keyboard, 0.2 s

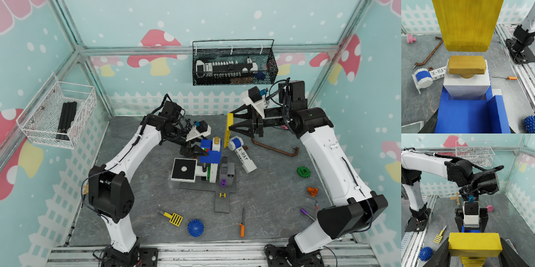R 104 473 441, -96 25 10, 10 -1 99, 55. L 21 632 449, 86 50 -7, -9 1 -100, 56. Camera 892, 0 77 63, 100 0 0

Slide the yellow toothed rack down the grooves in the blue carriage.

R> x42 L> d4 x41
